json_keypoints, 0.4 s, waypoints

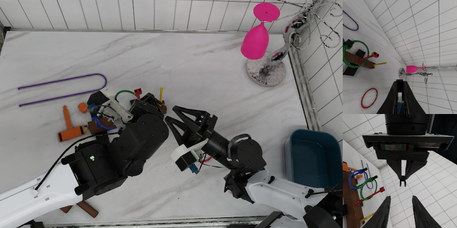R 271 -40 262, 53 82 24, 26 -42 87, 41. L 299 21 288, 91 -18 -36, 26 -44 86, 12. Camera 0 11 849, 42 -7 -90, -3 -100 6
{"right": {"points": [207.8, -138.2, 233.4, 263.0, -27.4, 235.4, 278.8, -53.0, 288.5]}, "left": {"points": [189.2, 42.1, 331.8, 303.1, 13.5, 302.2, 294.8, 27.6, 274.4]}}

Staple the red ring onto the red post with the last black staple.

{"right": {"points": [231.0, -103.1, 244.3, 286.0, 7.9, 248.6, 302.6, -19.7, 301.6]}, "left": {"points": [189.2, 41.8, 331.5, 301.5, 15.9, 296.6, 296.4, 24.6, 279.4]}}
